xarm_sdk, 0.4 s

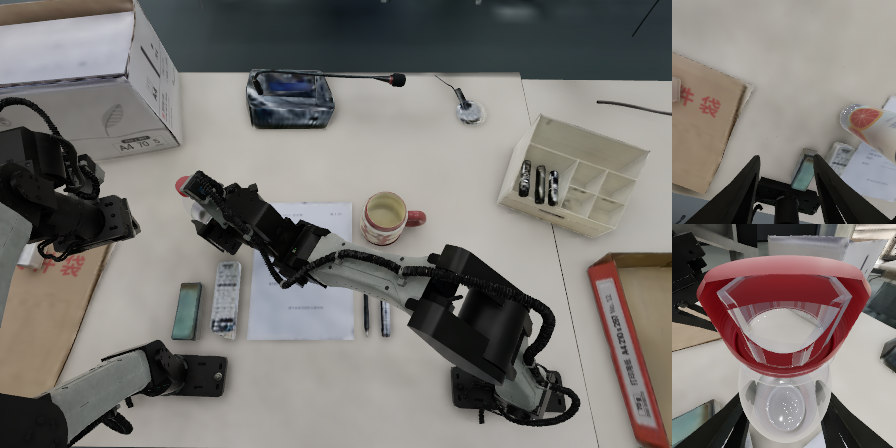R 287 247 139, 42 83 -38, 89 -46 -1, 60. L 234 395 147, 16 6 -99, 33 -94 -1, 55. Camera 54 2 728, 34 2 -94, 4 -100 0
right.set_servo_cartesian([287.1, 247.5, 138.9, -178.8, -67.9, 61.8])
right.set_gripper_position(547)
left.set_servo_cartesian([233.9, 394.8, 147.1, -179.7, -9.9, 19.5])
left.set_gripper_position(499)

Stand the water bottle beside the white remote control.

right.set_servo_cartesian([287.3, 247.9, 134.0, -177.4, -68.6, 60.4])
right.set_gripper_position(183)
left.set_servo_cartesian([234.0, 394.7, 147.2, -179.7, -9.9, 19.5])
left.set_gripper_position(503)
